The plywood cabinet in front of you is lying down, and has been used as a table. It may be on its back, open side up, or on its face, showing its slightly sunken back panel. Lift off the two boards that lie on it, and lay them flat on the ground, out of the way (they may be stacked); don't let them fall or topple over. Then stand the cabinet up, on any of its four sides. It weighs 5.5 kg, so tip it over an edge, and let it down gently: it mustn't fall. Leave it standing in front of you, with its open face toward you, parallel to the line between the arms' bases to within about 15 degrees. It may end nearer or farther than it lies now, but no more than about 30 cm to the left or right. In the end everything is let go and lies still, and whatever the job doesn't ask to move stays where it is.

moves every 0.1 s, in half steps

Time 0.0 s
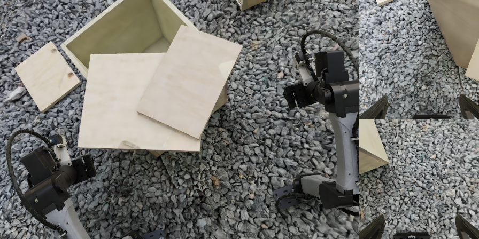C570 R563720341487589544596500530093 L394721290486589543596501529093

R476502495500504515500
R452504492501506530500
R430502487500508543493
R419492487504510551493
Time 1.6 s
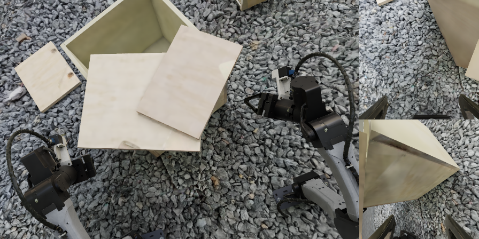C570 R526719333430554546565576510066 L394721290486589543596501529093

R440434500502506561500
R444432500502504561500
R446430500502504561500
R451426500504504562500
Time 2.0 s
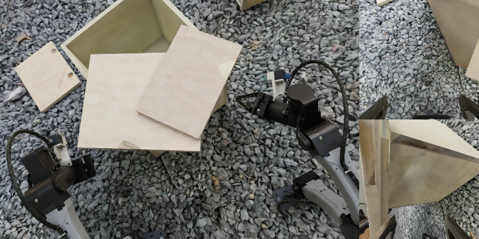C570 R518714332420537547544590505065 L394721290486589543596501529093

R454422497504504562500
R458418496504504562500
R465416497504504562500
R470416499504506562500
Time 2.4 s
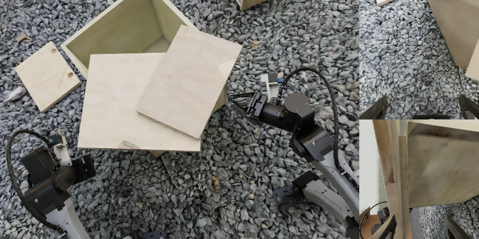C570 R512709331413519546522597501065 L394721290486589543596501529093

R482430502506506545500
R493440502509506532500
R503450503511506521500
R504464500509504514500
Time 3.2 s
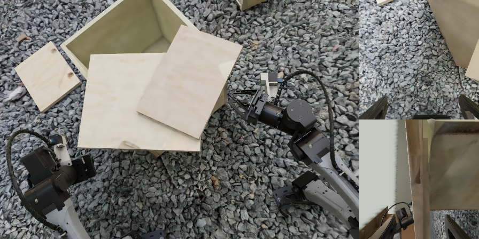C570 R510701331413501549503600503065 L394721290486589543596501529093

hold
hold
hold
hold
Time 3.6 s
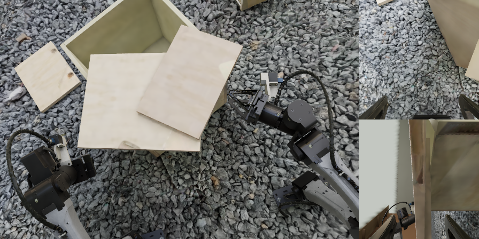C570 R510700331413500549502600504065 L394721290486589543596501529093

hold
R477502515
R455502527
R435502539501500498500
R432494546
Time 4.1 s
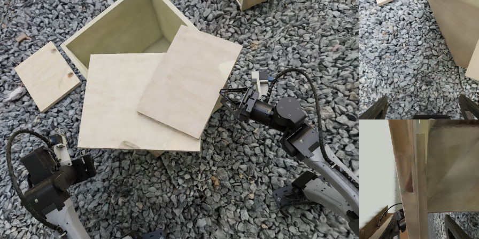C570 R502705334412504547504600500065 L394721290486589543596501529093

R456478534507504503500
R472462521511504504500
R476462516511504504500
R476468516509502504460
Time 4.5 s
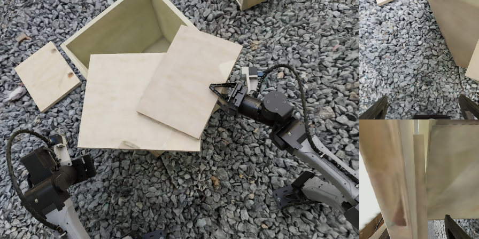C570 R497704338413503548504600501055 L394721290486589543596501529093

R480478513507502503460
R489470511505502504460
R492476510497502501475
R493464508491500501484
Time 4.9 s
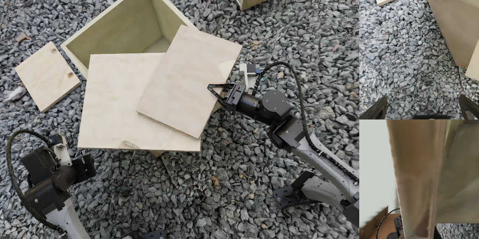C570 R495700339413500549502600504017 L394721290486589543596501529093

R493442508487500506484
R494446504491500507484
R497452501496500509490
R501458498501500509490
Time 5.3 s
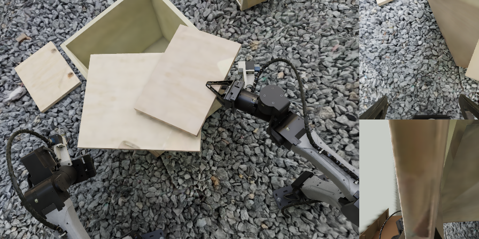C570 R495698340413504549503600498017 L394721290486589543596501529093

R501460498503500508490
R501460498503500508490
R501460498503500508490
R501462498503500508490
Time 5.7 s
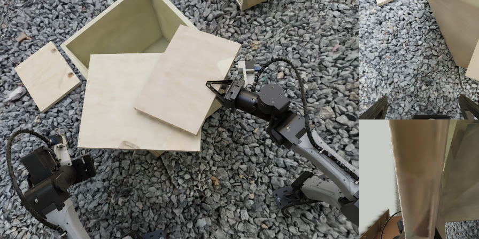C570 R495698340413505549503600496017 L394721290486589543596501529093

R501464498506500507490
R501468498508500507490
R501468498510500508490
R501470498510500508490
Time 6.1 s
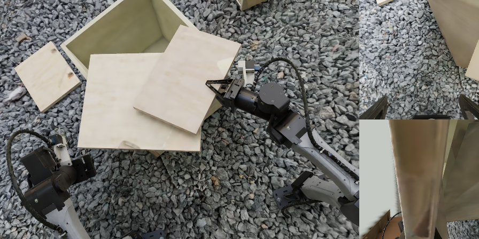C570 R494697340413505549503600494017 L394721290486589543596501529093

R501470498510500506490
R501472498510500506490
R501472496510500506490
R501472496510500506490
R501472496510500506490
R501472496510500506490
R503474497509500506490
R503480497507500505490
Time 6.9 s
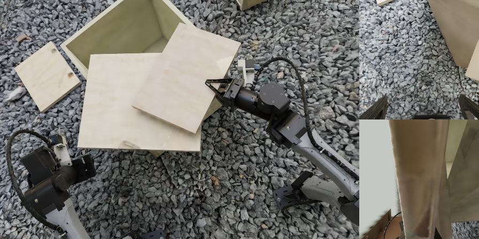C570 R494695340413503549501600496017 L394721290486589543596501529093

R503486499506500502490
R503490499
R503492499
R503494499
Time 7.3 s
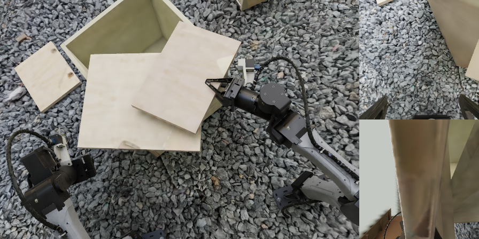C570 R494695340413502549501600498017 L394721290486589543596501529093

R503494499
R501494498
R503494499
R503494499
R501496498
R501496498
R501496498
R501496498
R501496498
R501496498
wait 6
R527492513501508503490
R555486524501516503490
R577480533501522503490
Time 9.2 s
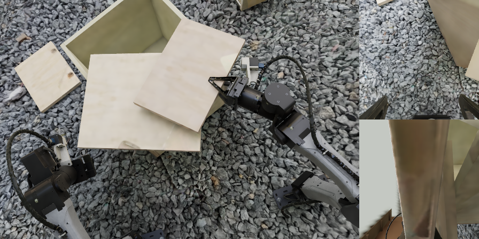C570 R499691341415499552499600501017 L394721290486589543596501529093

R566490530500520500490
R561504531494520498490 L520492493508494497500
R560516534489520496490 L538484485514488493500
R569520542487522495490 L554476476521482489500
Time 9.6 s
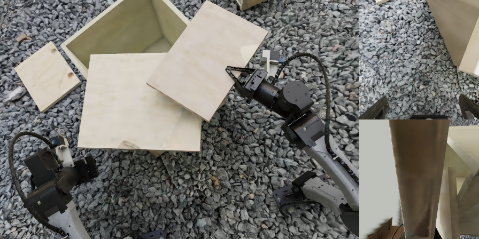C570 R510686346421494562496600505017 L397720289487589545595499531093

R559522536487520495490 L544474481519484490500
R561520535489520496490 L542474486522482487493
R562520533488520497490 L543478493521480485493
R571520537488522497490 L552480493523480481500
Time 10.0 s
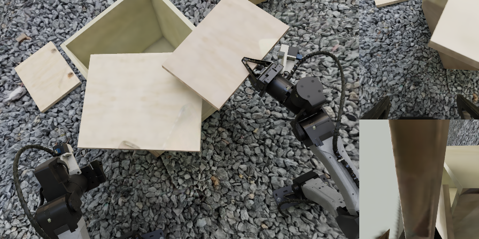C570 R521686351429495571497600505017 L405717286488584553593491536087

R558522532488520497490 L539480494521482485500
R560526532488520497490 L534478496521480485495
R565532532487520499490 L534478501522480483495
R576536536487524499490 L542476502524480482500
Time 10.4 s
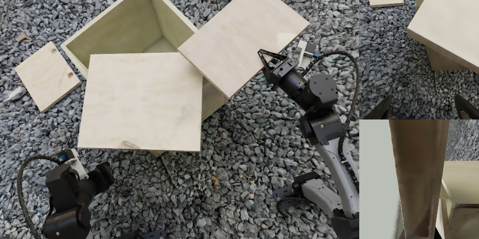C570 R532685356438494579498600506017 L412714285491579560590480539083

R562538533486520499490 L527478502521480485500
R560550532485520500490 L523476502523480485500
R561562535483522500490 L521476506524478484500
R573572538483524500490 L528476507524478482500
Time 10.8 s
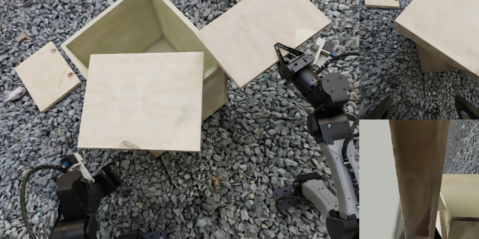C570 R543685359448494585498600506017 L419712284494574567585469542083

R561572535483522500490 L519476507521480485500
R559578536483522500490 L515476510522478483492
R560580534485522500490 L515476512524478482492
R570584534487524501490 L523476513527480481500
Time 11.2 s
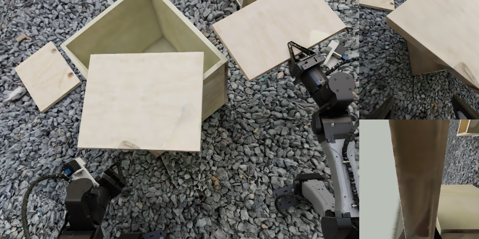C570 R552690362457497590499600503017 L423709284496568574581459542076

R561574531488520502490 L514478514521482485500
R560574528489522500490 L511476515524480484500
R559576525491522501490 L510476517525478480500
R567584526491524501490 L519476516528478479500
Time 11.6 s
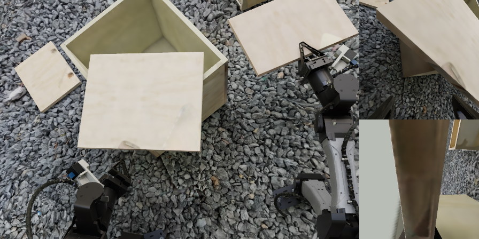C570 R562698366469499595499600501017 L428708285498560580574447542076

R558576523491520501490 L509476514524480482500
R558580521489522500490 L508476518526478482493
R558584521491522501490 L505480519527476481493
R565594521489524500490 L514480518530478478500
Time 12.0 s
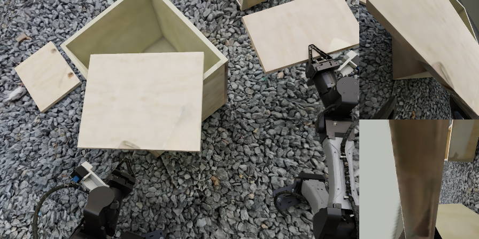C570 R571705368479500598499600500017 L432707286499553585567438540070

R555588519489520500490 L507478516526480482500
R557592518487522499490 L504478517529478481500
R557596518487522499490 L508478518530478479500
R564608517487524499490 L512484518531478476500
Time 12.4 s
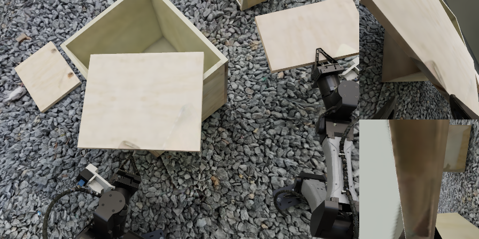C570 R579714369489502599500600498017 L436707288499545590560429536070

R554596515487520501490 L505480515527480481500
R556600511487520501490 L505478515528480479494
R555598509487522501490 L507478514530480478494
R560604506487524501490 L516482515531480476500
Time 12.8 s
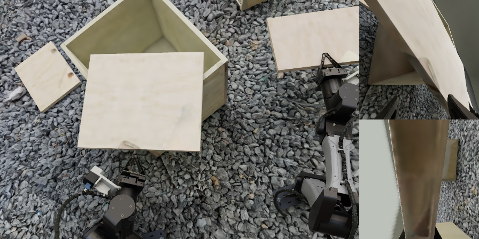C570 R586724370498506600500600494017 L440708290498535594552421531064

R550592505488520502490 L506482511528482479500
R553596502487522501490 L505478510528480477500
R555598496488522502490 L507478509529480475500
R561604494488524502490 L516480508532480474500
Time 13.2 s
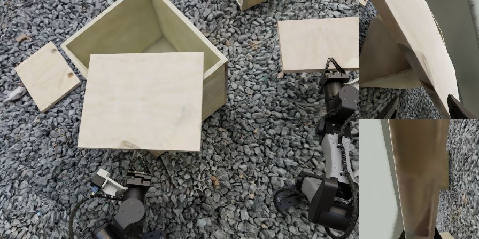C570 R594733371508509599499600491017 L444708291496525597544413524064

R550592494488520502490 L508482507526482478500
R550594492488522502490 L507480505527480476500
R552594488488522502490 L509478504527480474500
R560600485490524503490 L518484503528480472500
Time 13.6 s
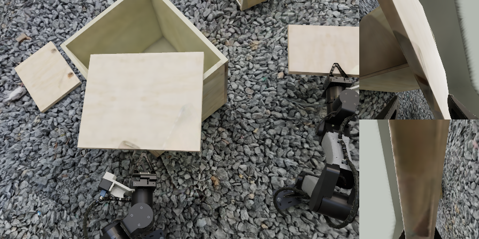C570 R601743370518512598497599488017 L448708292494515599534408516064

R550588483490522503490 L509488504521482478500
R549590479488522504490 L507486503522480476500
R548590476490522503490 L509486499524480473500
R555596474490524503490 L517488496524482471500
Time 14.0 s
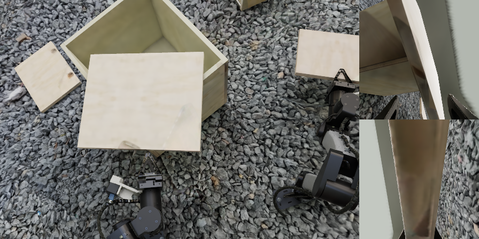C570 R609753369527515595495599485017 L452708292489506599525404509064

R544588475490522505490 L510490497518484475500
R545590468489522506490 L509486495517482472500
R546588464490524505490 L507486492518482471500
R553594463491526505490 L515492489519482469500
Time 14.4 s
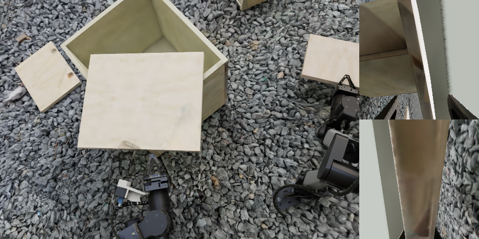C570 R616762368537518591493598483017 L455708292483500599513401502064

R542586465489522506490 L507496492514484475500
R534590462489520506490 L504492491511486477500
R525584465491516507490 L499490491508488480500
R521584468491514507490 L499492491507490481500
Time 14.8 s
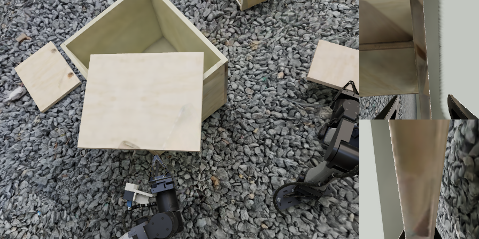C570 R623772366544521587491598481017 L458708291478497597502400497064

R513574467490512509490 L498496493504492489500
R504568467491510507490 L498500495502494494500
R499562470493508508490 L497500497
R496564473493506508490
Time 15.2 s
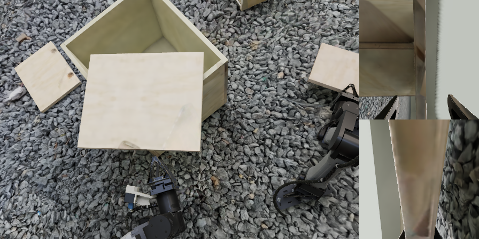C570 R625777365546522586491598480017 L458707291475496597497400495064

R495566470489506511490 L501504498
R493564469489506511490 L503506499498500506500
R493554469490506509490 L503506499498500506500
R493554469490504509490 L502504501
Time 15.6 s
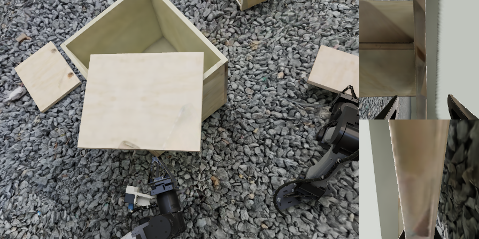C570 R625780365547523586490597480017 L458708290474496597498400496064

R493556469490504509490
R492560471490504509490
R492558471490504509490
R492546471493504508490
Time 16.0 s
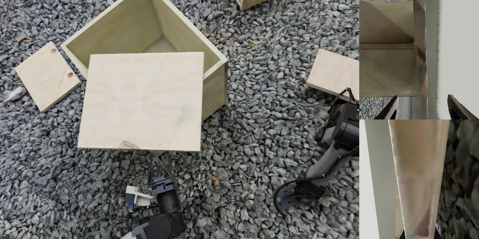C570 R625784365546526585489597477017 L458708290474496597498400496064

R493530474496504505490
R495522474499504504490
R495520474499504504490
R495520474499504504490
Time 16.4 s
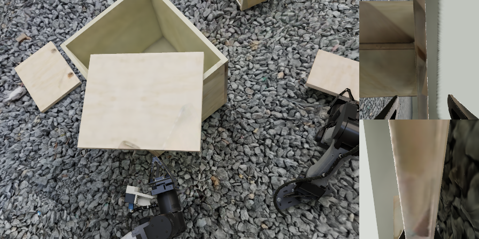C570 R624786365546527585488596476017 L458708290474496597499400496064

R495520474499504504490
R494516476
R498504484
R501496492
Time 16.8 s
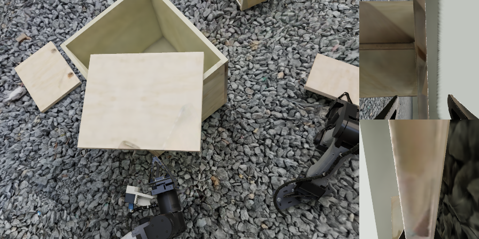C570 R624788362546529584485596475017 L458708290474496597499400496064

R501496496
R503494497
R503494499
R503494499
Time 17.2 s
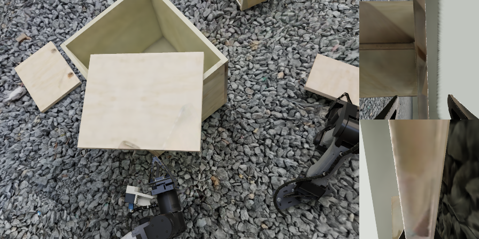C570 R623788362546529584485596475017 L458708290474496597499400496064

R503494499
R503494499
R502494501
R502494501
R502494501
R504496501497502501514 L493498523
R505500504491502505508 L487498549
R505504504486500507531 L482496568
R502514505479500511522 L488492575501506496500
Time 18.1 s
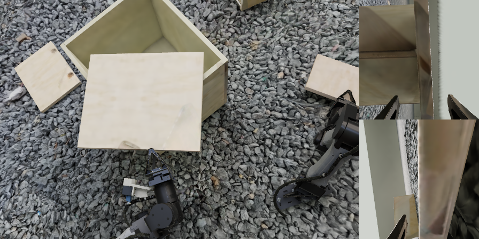C570 R624785362548527584486596477042 L454709298471497596501400497064

R500530504472500517537 L496490569500510494500
R499542504467498519525 L500488565500512494500
R488550491457496526514 L503486553503512493500
R480552479446496533500 L503488542503510493500
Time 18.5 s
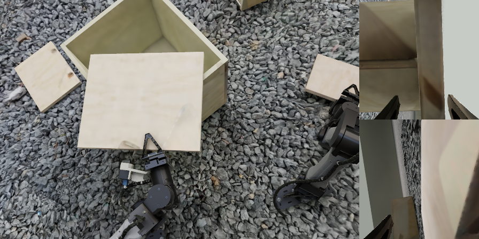C570 R626783363548533581483594472074 L452710308473498596501400498064

R470554462441496535500 L505488526504508495460
R459568445438496538500 L505484515505506493460
R447586423437496540500 L502480505505502493460
R439588414440496537500 L500494504501502498475
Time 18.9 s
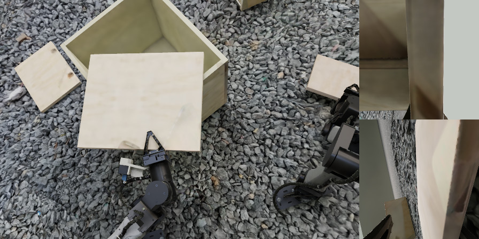C570 R625781360546546576477589460074 L453707310475497597498400496018

R442578419450496534500 L500502504498500499484
R444576424456496530500 L500502504497500501484
R451576438461496528500 L500502504499500502484
R458572449464496525500
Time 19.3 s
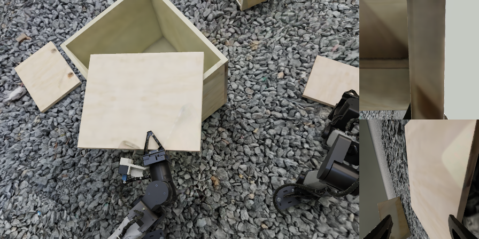C570 R622782355544552573474585455075 L453707310475497597497400496018

R461568457467496524500 L500484504500500504490
R462576455464496525500 L501470503502500505490
R462578455464496525500 L499464502503500508490
R462578455464496525500 L500458500505500509490
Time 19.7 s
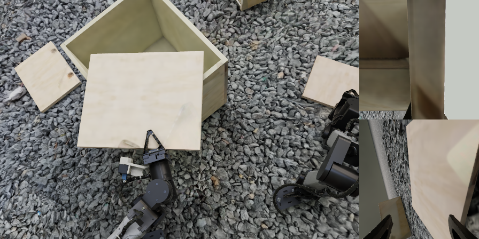C570 R622782355544552573474585454075 L453707310475498597497400497018

R461574457466496525500 L500452500505500509490
R463570457467496524500 L501448498507500509490
R466566461470496522500 L499444497509500510490
R472560463473498519500 L498440495509500510490
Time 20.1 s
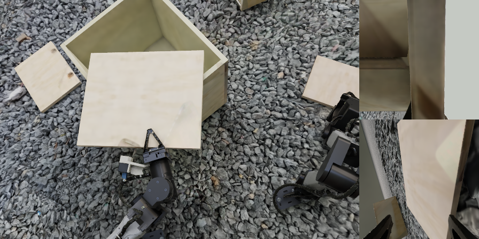C570 R620785354541558571471582450075 L453706311475498597498400498018

R476552467476498516500 L498436495511500511490
R481544471480500513500 L498430495511502511490
R485534477483500510500 L498434493513502510490
R490526481486500507500 L497438492512502507490
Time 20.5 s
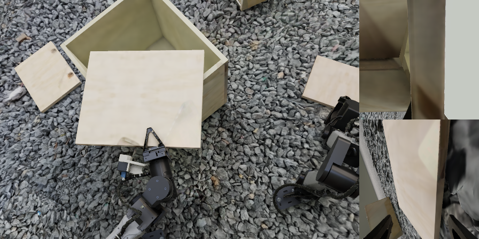C570 R618789351538564567468577444075 L453705311475499597500400499018

R494518487491500505500 L497440490513500505490
R497510492 L497440490513500505490
R499504497 L497442490513500505490
L497442490513500505490
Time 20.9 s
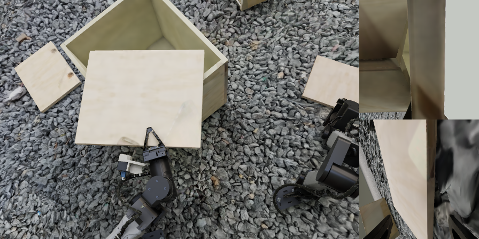C570 R617791350536567565466574442075 L453704311475498597501400499018

L497444490514500503490
L497450490513500501490
L495458491514500497490
L492464493514500493490
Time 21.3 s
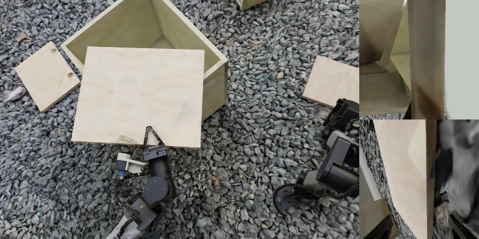C570 R617791350536567565466574442075 L453701311475497597509400499018

L492468493513500490490
L492472493511500487490
L494474493512500485490
L494476493510500485490
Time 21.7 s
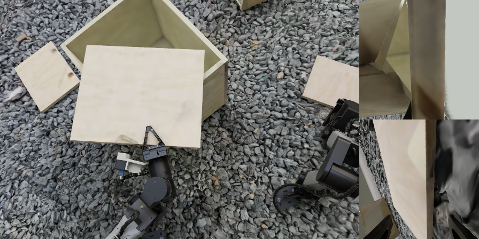C570 R617791350536567565466574442075 L453701311475496597511401498018

L494476493510500485490
L494478493510500485490
L494478493510500485490
L494478493510500485490
L495480496510500487490
L497482497510500487490
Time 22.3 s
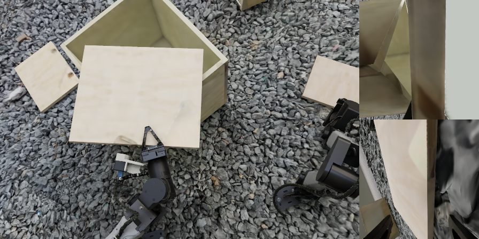C570 R617790350536567565466574442075 L453700311475495597508400497018

L499486497508502490490
L500488500506502491490
L500490500504502495490
L502492501
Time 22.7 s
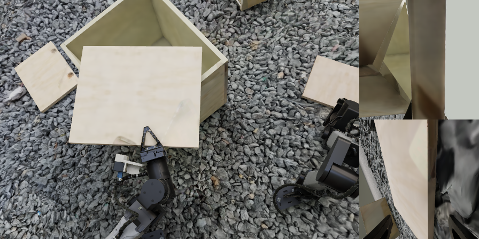C570 R617790350536567565466575442075 L452699310474494596505400495018

L502492501
L502492501
L502492501
L502492501
L504492501
L504492501
L503492499
